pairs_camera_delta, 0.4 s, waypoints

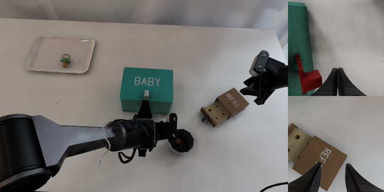R 338 -29 691, -42 20 89, 52 -75 41, 32. L 1 102 693, 0 9 100, -7 99 -9, 0. Camera 693, 1 -50 -87

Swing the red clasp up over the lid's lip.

R: position x=+0 y=+0 z=+0 rotation rx=+0.0 ry=+0.0 rz=-0.1 grip=+1 | L: position x=+2 y=-20 z=-7 rotation rx=-0.1 ry=+0.8 rz=-0.4
